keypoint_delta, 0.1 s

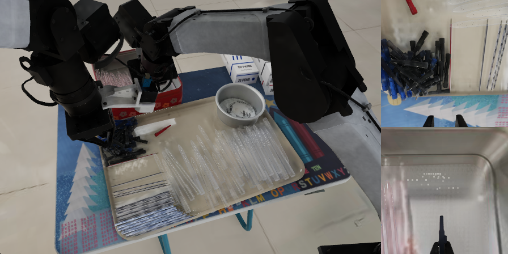R -87 462 522, -19 85 50, 93 -1 37, 6. L -144 402 296, 12 99 4, 33 0 -94, 22. Camera 491, 3 78 63, 100 -4 0

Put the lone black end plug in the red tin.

R497491504500494509489494504 L500500500499500504502500496
